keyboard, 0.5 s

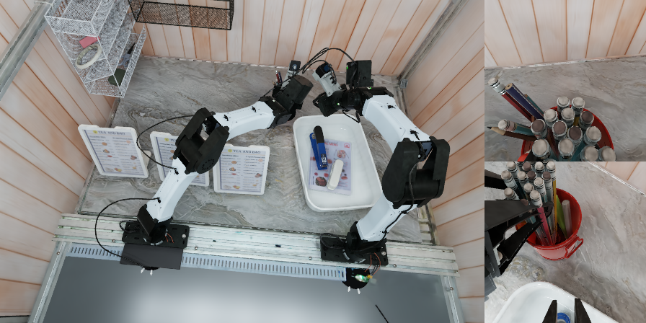R 263 754 614, -39 74 55, 83 1 56, 14. L 175 766 679, 18 44 88, 98 2 -21, 31. Camera 921, 2 89 46, 100 -2 0

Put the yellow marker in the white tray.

R> x1 L> a3 r41 w1 x31
